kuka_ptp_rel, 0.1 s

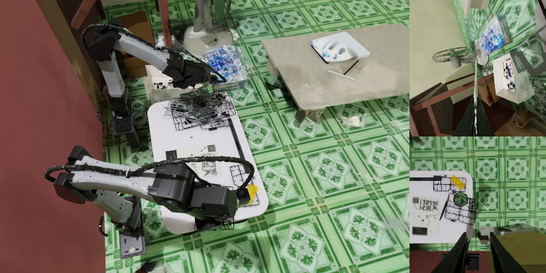R joints -24 78 82 -73 -9 -23, 280 -344 494, 40 0 -92, 0 -100 1, 39. L joints -14 92 58 -34 -60 31, 349 312 410, 39 80 -46, -30 -36 -88, 4. Camera 199 -537 1223, 12 52 -85, 98 -22 0

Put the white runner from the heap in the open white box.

R: GRIP(39.5)
L: PTP_REL {A1 2.32, A2 2.23, A3 2.02, A4 -0.82, A5 0.39, A6 -0.20}
L: GRIP(0.0)
